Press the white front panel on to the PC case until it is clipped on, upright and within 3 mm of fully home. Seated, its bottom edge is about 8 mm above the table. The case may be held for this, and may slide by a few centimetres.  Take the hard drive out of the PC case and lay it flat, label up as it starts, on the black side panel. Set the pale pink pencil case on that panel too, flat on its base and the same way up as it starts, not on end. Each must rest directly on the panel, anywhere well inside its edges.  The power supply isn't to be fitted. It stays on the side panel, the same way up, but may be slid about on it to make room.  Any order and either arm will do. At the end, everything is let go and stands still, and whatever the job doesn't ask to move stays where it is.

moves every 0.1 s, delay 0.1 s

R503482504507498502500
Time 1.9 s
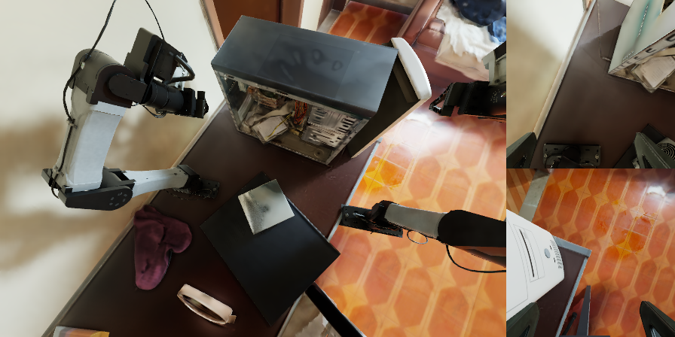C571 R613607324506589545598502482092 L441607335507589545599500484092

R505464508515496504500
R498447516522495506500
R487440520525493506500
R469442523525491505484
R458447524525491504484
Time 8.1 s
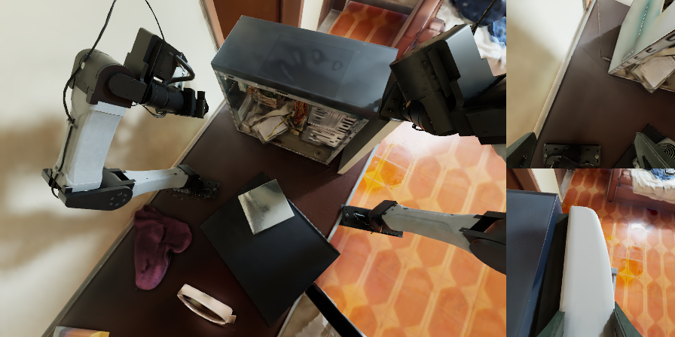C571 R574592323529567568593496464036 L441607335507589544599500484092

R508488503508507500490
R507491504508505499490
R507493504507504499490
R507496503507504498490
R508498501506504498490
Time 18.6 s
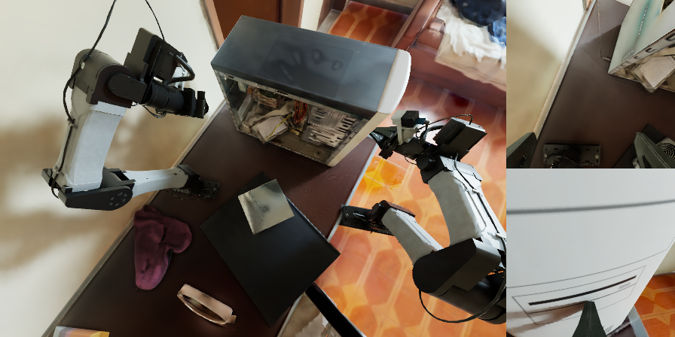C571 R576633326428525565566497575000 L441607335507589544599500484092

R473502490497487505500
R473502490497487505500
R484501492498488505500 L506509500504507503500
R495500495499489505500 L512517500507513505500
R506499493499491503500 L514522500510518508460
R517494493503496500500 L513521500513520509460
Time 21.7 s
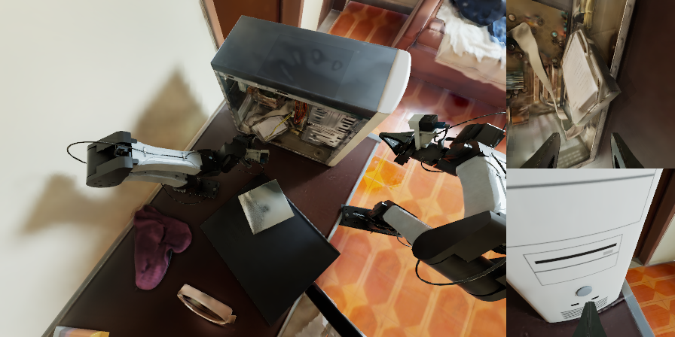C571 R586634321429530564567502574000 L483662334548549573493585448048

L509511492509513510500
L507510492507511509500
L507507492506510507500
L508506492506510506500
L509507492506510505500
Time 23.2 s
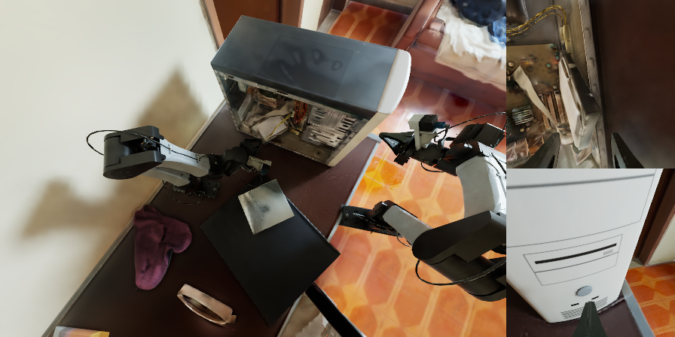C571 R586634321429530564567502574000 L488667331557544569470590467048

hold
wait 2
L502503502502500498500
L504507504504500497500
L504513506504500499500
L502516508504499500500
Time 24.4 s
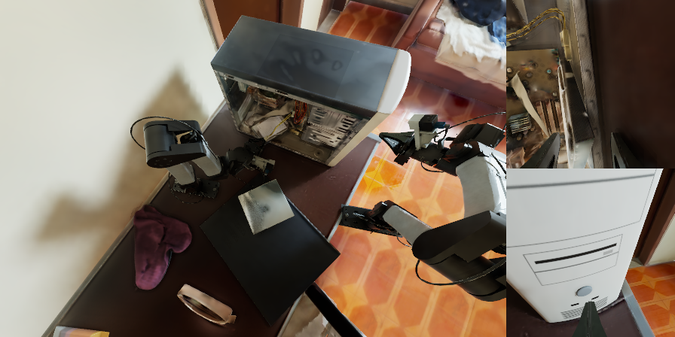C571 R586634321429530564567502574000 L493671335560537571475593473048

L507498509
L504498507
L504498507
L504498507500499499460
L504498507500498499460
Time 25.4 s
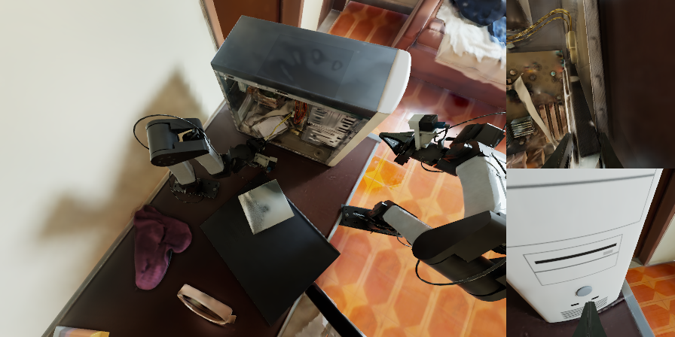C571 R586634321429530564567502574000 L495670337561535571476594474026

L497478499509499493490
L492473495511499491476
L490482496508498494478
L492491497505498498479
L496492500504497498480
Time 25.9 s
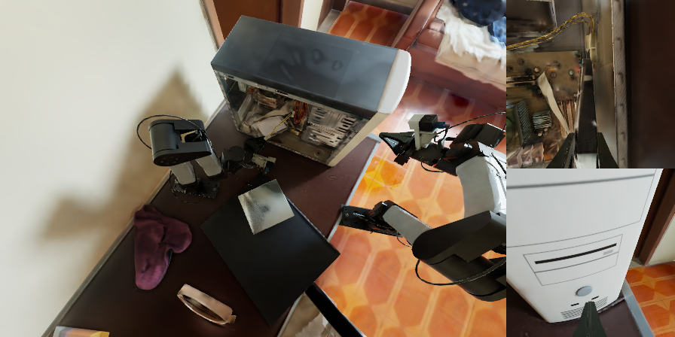C571 R586634321429530564567502574000 L494665336565525572483597482021

L496491501503497498480
L496491501503497497490
L497490501502497497490
L497491502502497497490
L499490503502497497490
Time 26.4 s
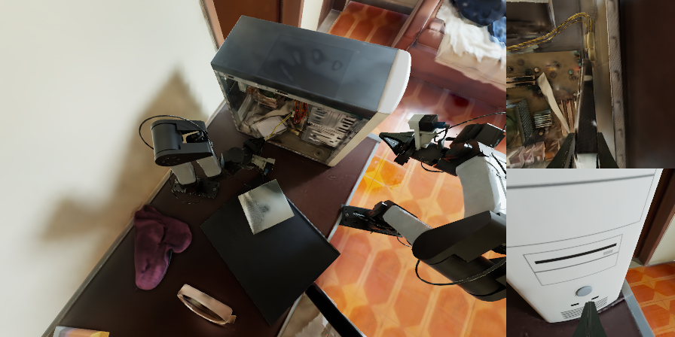C571 R586634321429530564567502574000 L494665335564525573482597484021

L500490503502497497490
L501490503501498497490
L502491501501500497490
L503492501501500497490
L503495500
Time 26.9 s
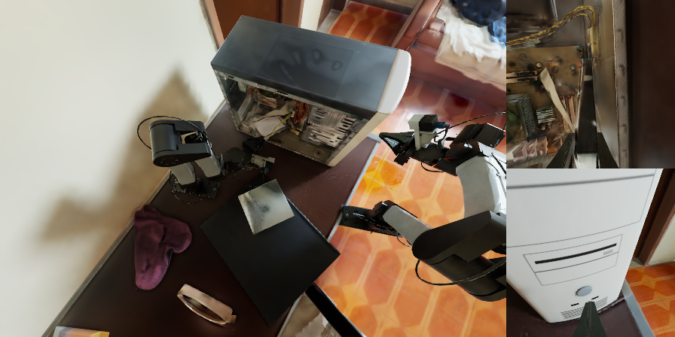C571 R586634321429530564567502574000 L493664336562523575483597484021

L503496500
L503496500
L503496500
L503497500
L502497500
L502498500
L502499500
L502499500
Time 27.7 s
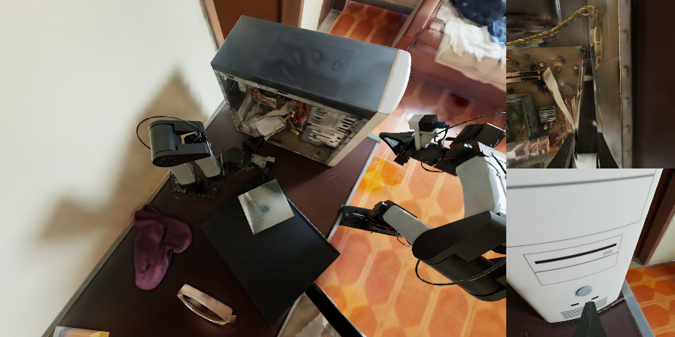C571 R586634321429530564567502574000 L493663336563522575484598485021

L497494496494500495490
L492488492488499491490
L490484481483499489490
L489486473481500488490
L491490465484503490490
L494493463486503493490
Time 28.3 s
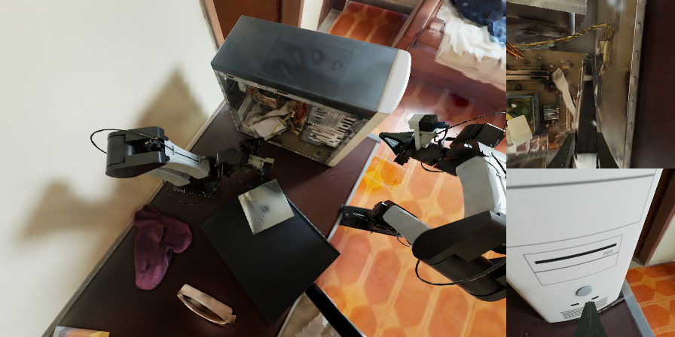C571 R586634321429530564567502574000 L493656329566526570492596472021

L495498469490503496490
L499495471493503497490
L503491472496503497490
L507488469497505499490
L508487481498502497490
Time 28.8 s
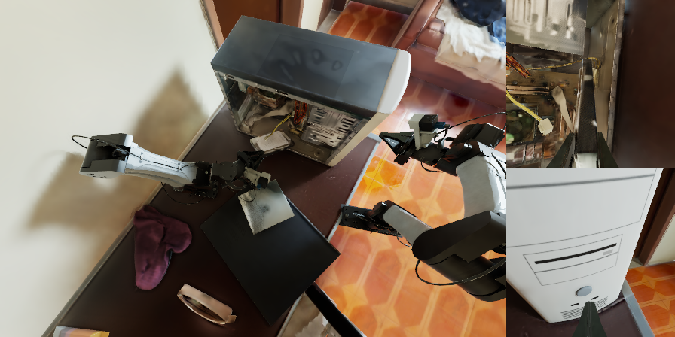C571 R586634321429530564567502574000 L493653312575530559491593464021

L510482480499502496490
L510482476501503497490
L512481470501505498490
L512480468502506497490
L510481468503506497490
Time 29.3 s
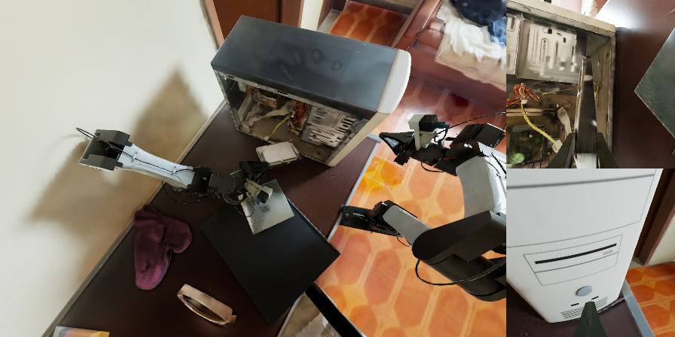C571 R586634321429530564567501574000 L498647299583528549489593466021

L509483467504506497490
L507488479503503499490
L506490478504503499490
L505492473506504499490
L505493464508507500490
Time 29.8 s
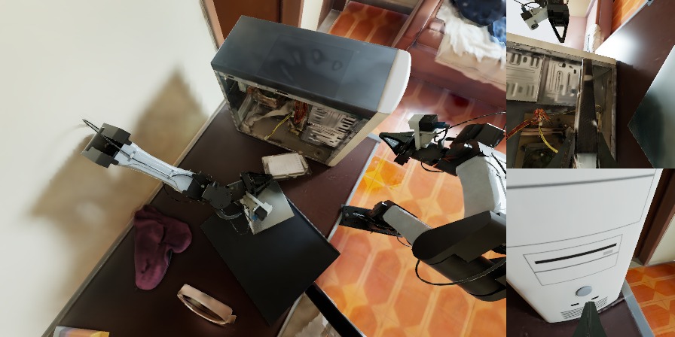C571 R586634321429530564567501574000 L501640286589521539492594468021

L505495475507505501490
L503497474507505500490
L501499470507506499490
L500501461508509500490
L501503473508506502490
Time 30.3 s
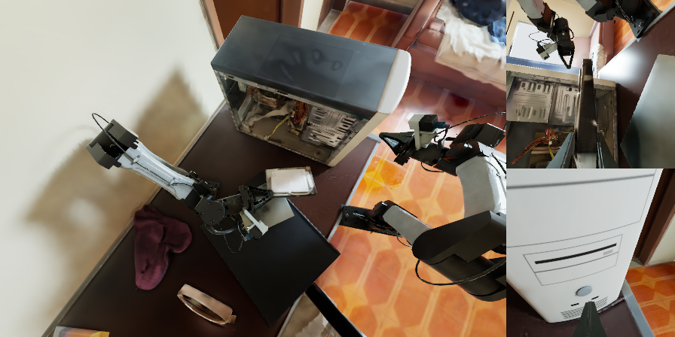C571 R586634321429530564567501574000 L501637271595515528492596474021

L500505473508507501490
L499506469508508500490
L497510460510512501490
L496516457512514503490
L496516457512514503490
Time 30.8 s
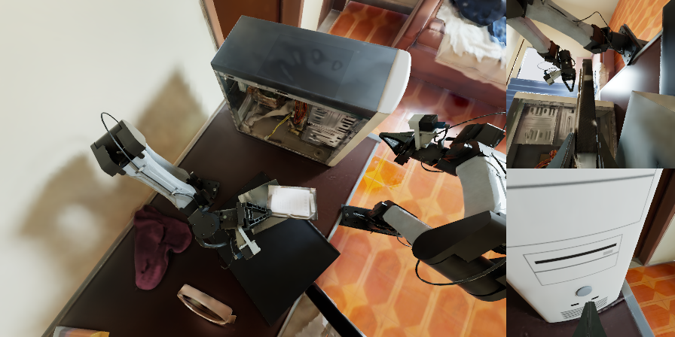C571 R586634321429530564567501574000 L500636257598510514492598480021

L496516459511514503490
L497516456511515502490
L497515453511516501490
L497516454512516502490
L496522454513517503490
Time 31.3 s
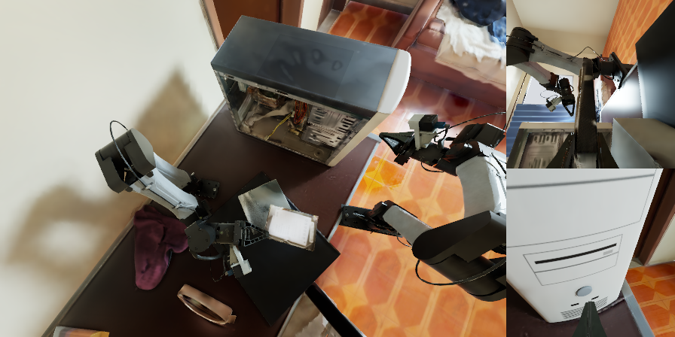C571 R586634321429530564567501574000 L498640241600510498490599491021

L496526455512517503490
L496528454511517503490
L495537461509516505490
L495540470507513507490
L495541478506510507490
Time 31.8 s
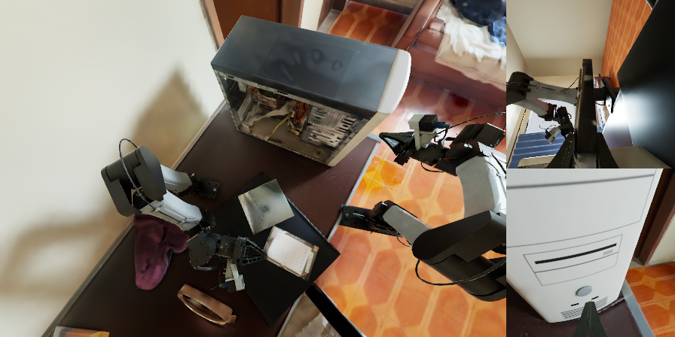C571 R586634321429530564567501574000 L496648226597513481487599503021

L495537483504508507490
L497527487502507505490
L498524491501505505490
L499523494501503504490
L499526496502502505490
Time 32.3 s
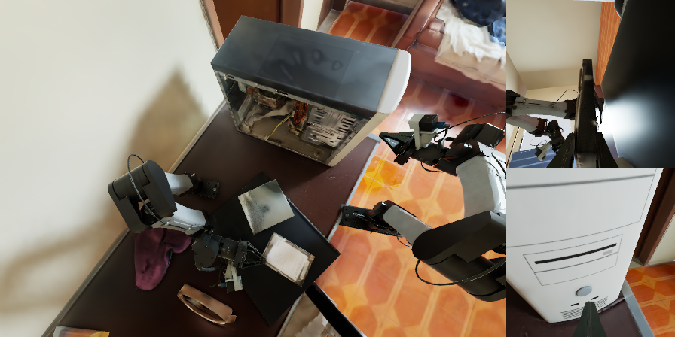C571 R586634321429530564567501574000 L495656222595519474483598508021

L498525497502502505490
L498522497501502504490
L498521497501502504490
L498523498502502504490
L498524498502502504490
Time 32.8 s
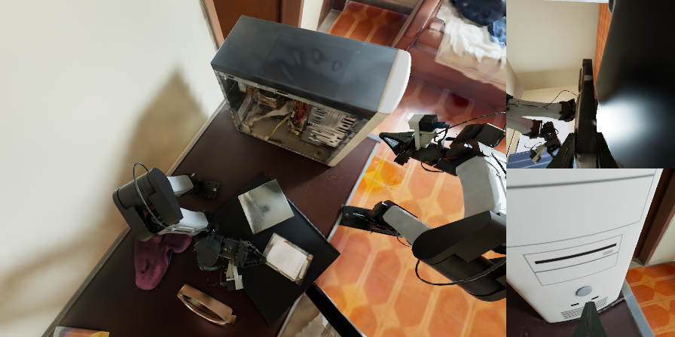C571 R586634321429530564567501574000 L495660221594520474481598508021

L498520498502502504490
L498518499502502504490
L498515499502501504490
L498515499502501504490
L498515499502501503490
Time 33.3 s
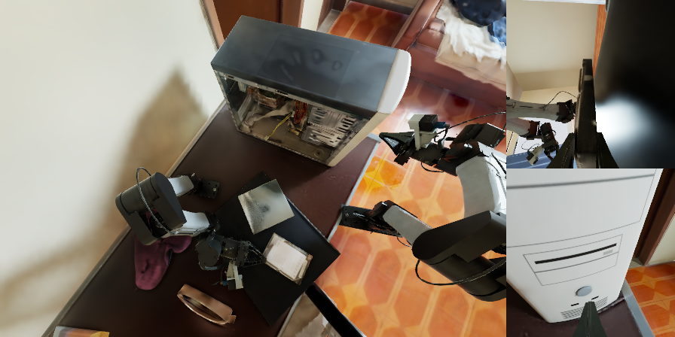C571 R586634321429530564567501574000 L495662221594521473481598507021

L498514499502501503490
L498513499502501503490
L499507499
L499504499
L500503500
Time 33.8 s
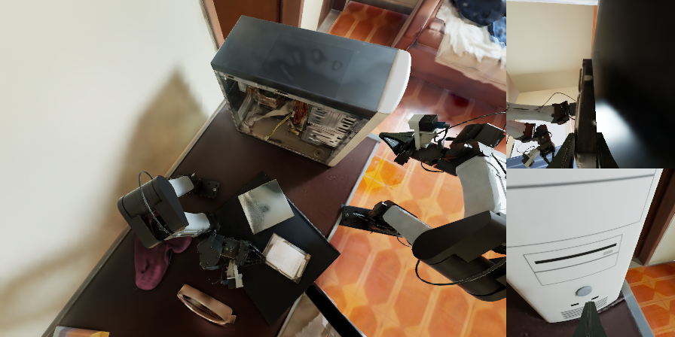C571 R586634321429530564567501574000 L494665221593523473478597508021

hold
hold
hold
L501505500502500504524
L501511500503500509524
L501511502504500514518
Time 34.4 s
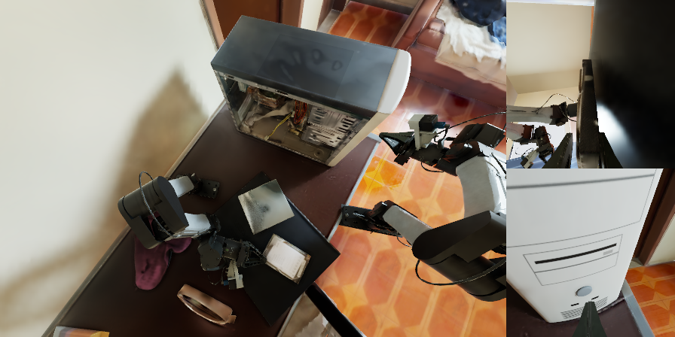C571 R586634321429530564567501574000 L494667220593527474475596511034

L502503502501500515500
L504497499499500516500
L504499500499500518500
L502499501498499516500
L499500502497499514500
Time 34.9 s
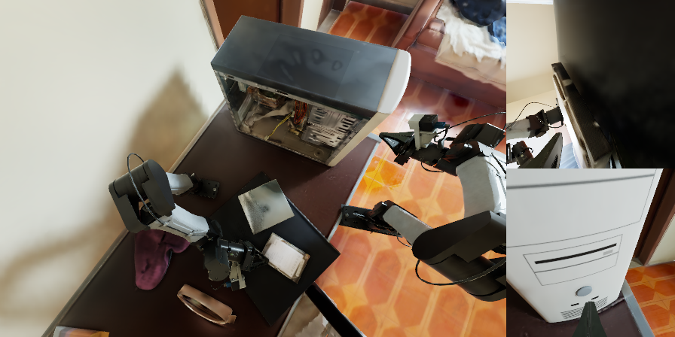C571 R586634321429530564567501574000 L494671220584550478454586521043

L493499504497499509500
L486499506496500506500
L479496509497500503500
L472494513498500503500
L471497513498497506500
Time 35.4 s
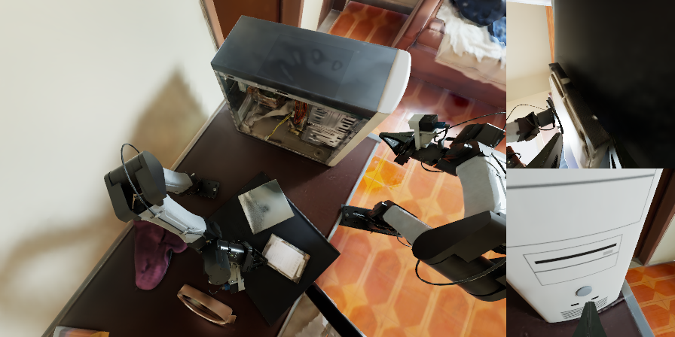C571 R586634321429530564567501574000 L492669220580556477447583518043

L476499512497492509500
L481505508495488514500
L487500500491485515500
L490493492488483516500
L489494490488482518500
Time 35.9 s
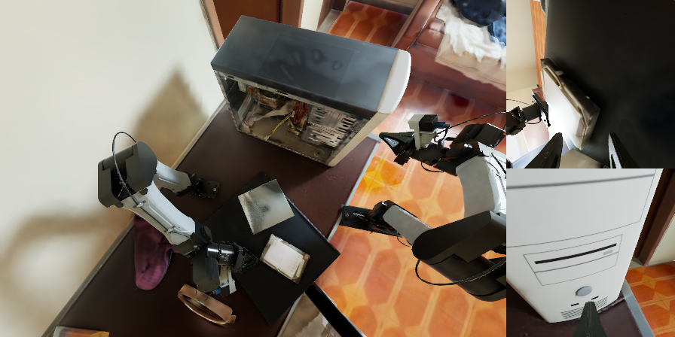C571 R586634321429530564567501574000 L484667220573566482435575511043

L486498489488481519500
L484504488489481521500
L481510488491481522500
L480512487492481523500
L478511486493480523500
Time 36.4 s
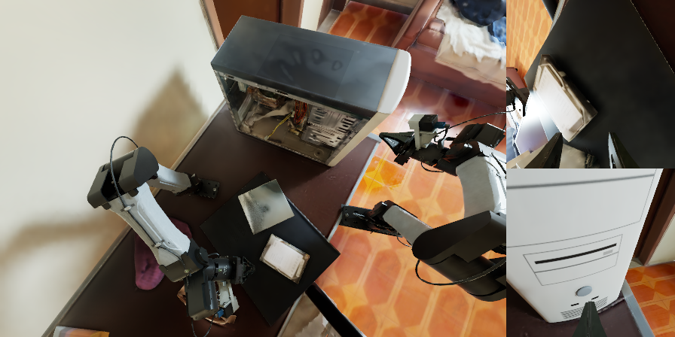C571 R586634321429530564567501574000 L481660214562578489422560485043

L478510485493480523500
L477510485494479523540
L476510485495479523540
L475510485496479523525
L474510485497479523507
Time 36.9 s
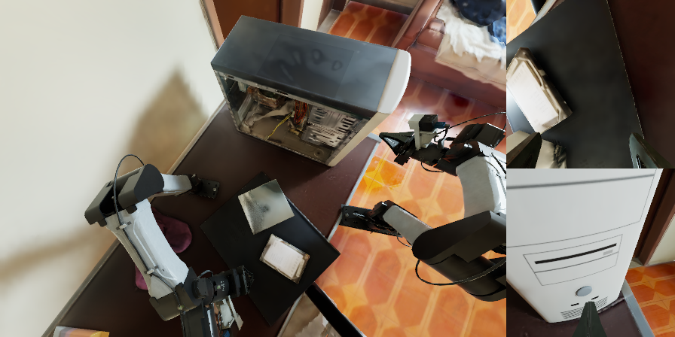C571 R586634321429530564567501574000 L476658206544590495416539461084

L474510485498479523500
L473510484498478523500
L473511484499478523500
L472511484500478524500
L472512484501478524500
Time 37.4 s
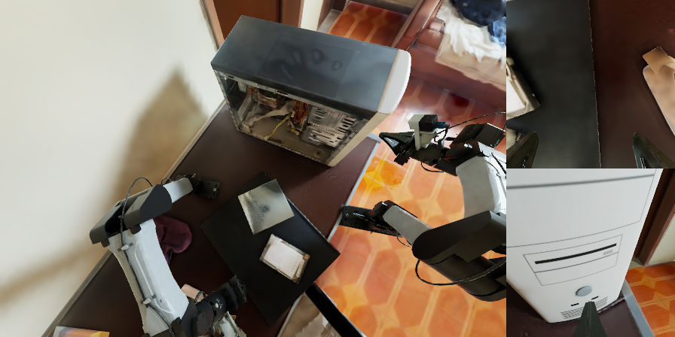C571 R586634321429530564567501574000 L470655197523597497423517438089

L472512483501479524500
L471514482502479524500
L470515482503479524500
L471517484505480523500
L473518487505482522500
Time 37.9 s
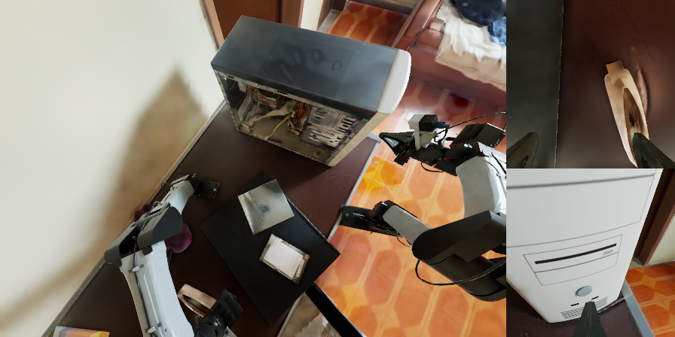C571 R586634321429530564567501574000 L464654187502600496439498420089

L476518490505484519500
L480516497506489515500
L482515499506491513500
L483515500506492513500
L483516500507492512500
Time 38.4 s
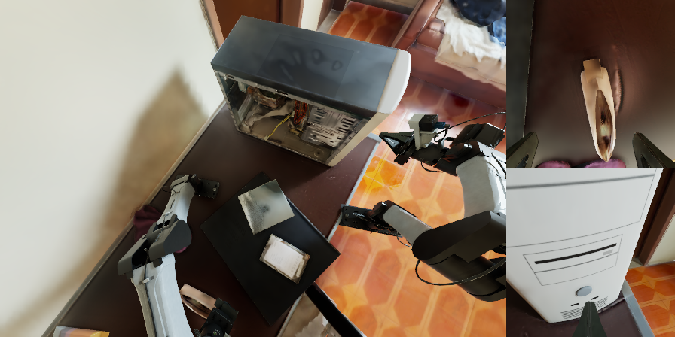C571 R586634321429530564567501574000 L460655180488599494454489412089

L483518501507493512500
L484518501507493512500
L484517502507493512500
L485516503507494511500
L487515506507496509500
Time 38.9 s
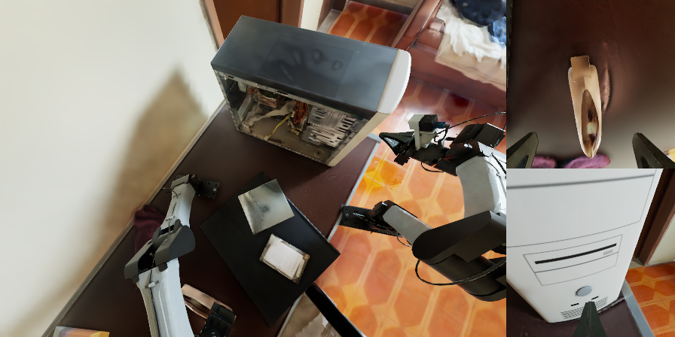C571 R586634321429530564567501574000 L457656177481598492462486409089

L489515507507498508500
L490514508507499507500
L490515508507499507500
L490515509507499507500
L492514507506499505500
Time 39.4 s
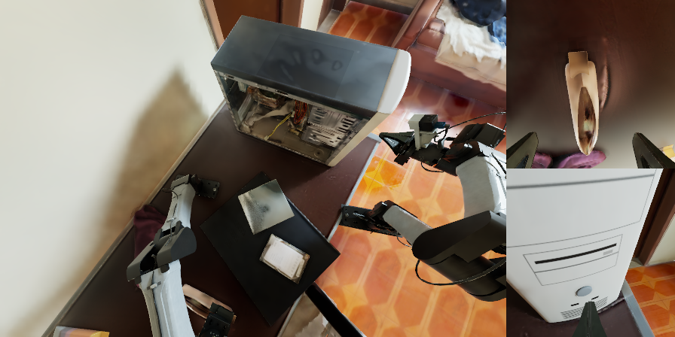C571 R586634321429530564567501574000 L456657177478597493464486408089

L494509506504500504500
L496506505503500502500
L498505504503500501500
L499504503
L500503501
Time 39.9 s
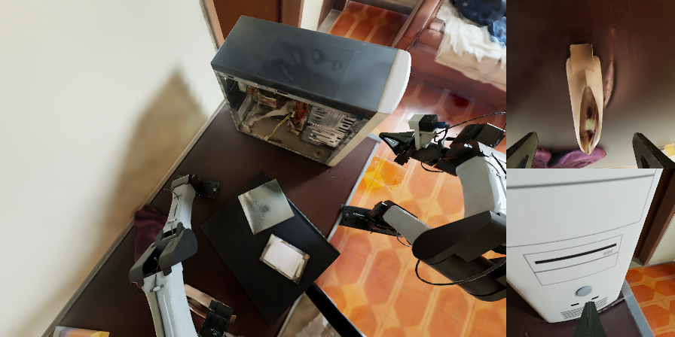C571 R586634321429530564567501574000 L454660179474597497466488407089

hold
hold
hold
L499512500
L498525500
L496530501
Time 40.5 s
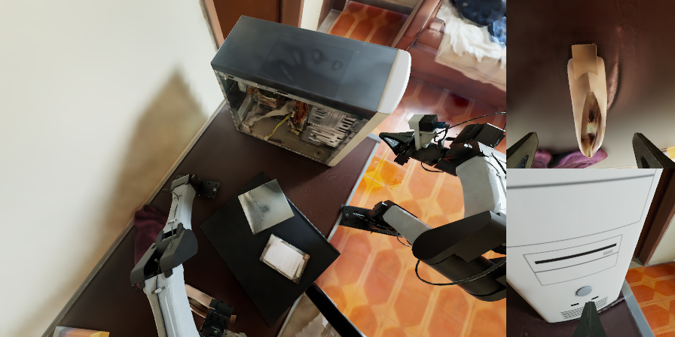C571 R586634321429530564567501574000 L454664179473596499466490407089

L496522500
L498513498497500499500
L499506497496500498500
L501497496495500498500
L501494497496500498500
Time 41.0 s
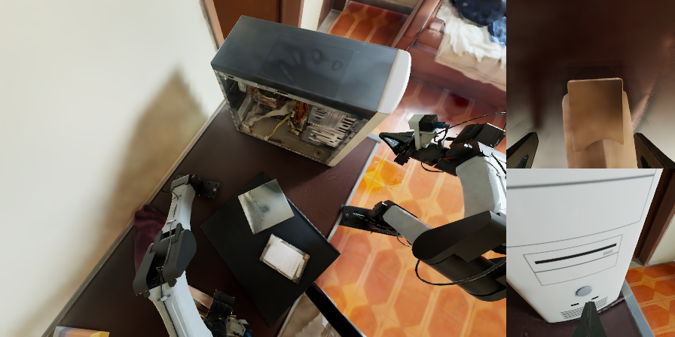C571 R586634321429530564567501574000 L452677180472596502466492406089

L501494497497500499495
L501494497497500499495
L501494496497500499490
L501494496497501499490
L501494496496501499490
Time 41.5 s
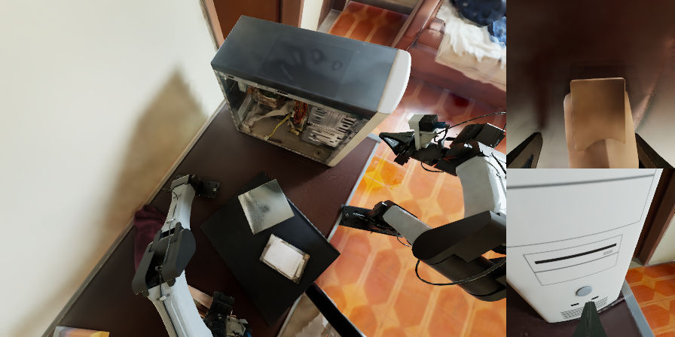C571 R586634321429530564567501574000 L452677180473596501466492406079

L500494497497501499490
L500494497497500499490
L500494497498500499490
L500493498498500500490
L500493498498501500490
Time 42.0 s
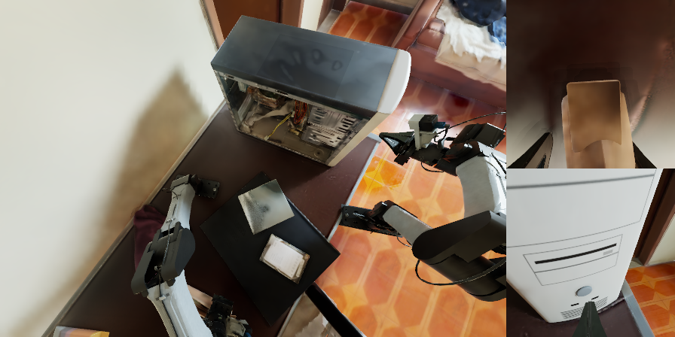C571 R586634321429530564567501574000 L452677180473596500466490406060

L500494498498500500490
L501494499498500499490
L501494499499500499490
L501494500499500499490
L501494499499500499490
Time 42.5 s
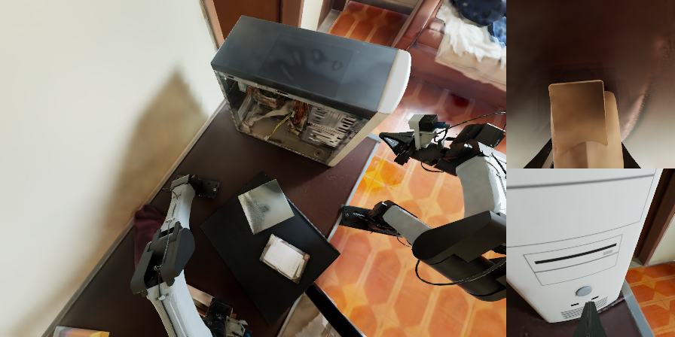C571 R586634321429530564567501574000 L452677179473596499466490407044

L501494499499500499490
L501495499499500499490
L501497499499500500495
L501498499500500500495
L501488500500500500495
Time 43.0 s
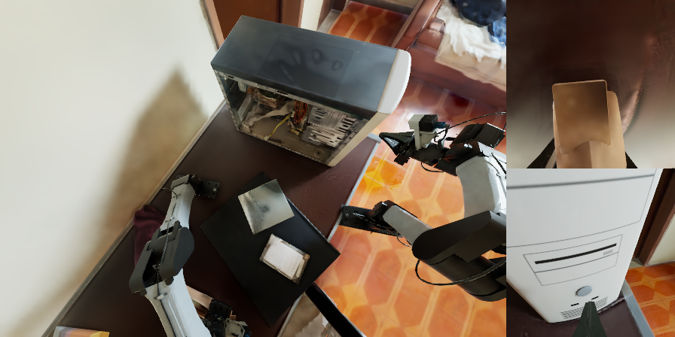C571 R586634321429530564567501574000 L452676179474596498466489407041

L501477499500500500505
L502467497
L503463493497500499500
L503476494497500499500
L503489495
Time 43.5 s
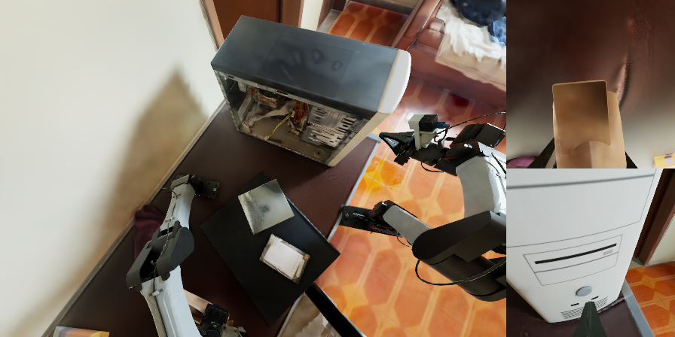C571 R586634321429530564567501574000 L452666179473596499466489407041

L501499499
hold
hold
L507500513501504500500
L514501527502509501500
L518501539503512501500
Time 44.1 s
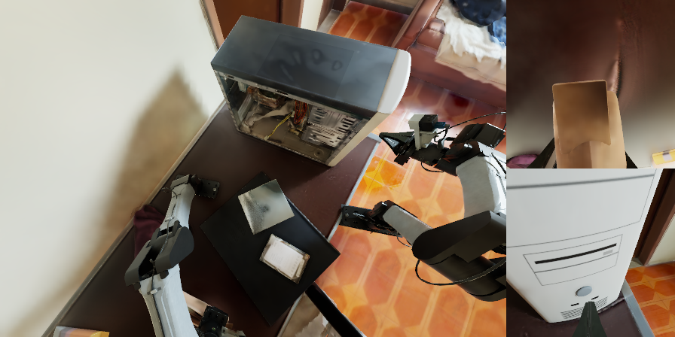C571 R586634321429530564567501574000 L452664180473596498464488408041

L519501533502510501500
L520502535501511500500
L518504538501513501500
L521505543501515501500
L519505533500512500500
